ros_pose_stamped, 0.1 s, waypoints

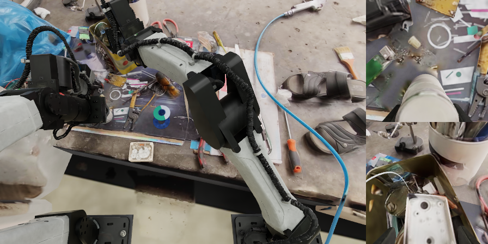R 564 181 105, 76 37 -53, 39 -92 -7, 65. L 314 245 58, 43 -3 -90, 1 -100 4, 52. Camera 55 -4 558, 41 0 -91, -1 -100 0
right_pose: {position: {x: 0.5641, y: 0.1812, z: 0.1047}, orientation: {x: -0.861, y: -0.159, z: -0.465, w: 0.129}}
right_gripper: {position: 0.0654}
left_pose: {position: {x: 0.3143, y: 0.2450, z: 0.0576}, orientation: {x: 0.976, y: 0.009, z: 0.218, w: 0.019}}
left_gripper: {position: 0.0520}

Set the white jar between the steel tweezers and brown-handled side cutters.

right_pose: {position: {x: 0.5605, y: 0.1812, z: 0.1356}, orientation: {x: -0.857, y: -0.139, z: -0.468, w: 0.165}}
right_gripper: {position: 0.0661}
left_pose: {position: {x: 0.3435, y: 0.2033, z: 0.1221}, orientation: {x: 0.925, y: 0.097, z: 0.319, w: 0.180}}
left_gripper: {position: 0.0475}
